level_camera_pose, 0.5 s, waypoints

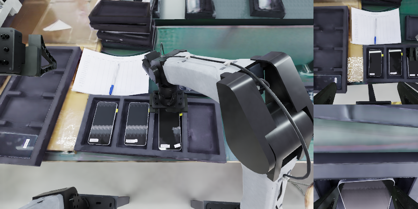R 34 552 266, 5 100 -1, 100 -5 -4, 80. L -259 252 228, 3 88 47, 100 -1 -5, 92. Camera 572, -1 88 47, 100 2 0
R508638317505600499600495496080 L435563307503588547600499495092

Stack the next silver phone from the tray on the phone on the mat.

R509640315501600498600499495074
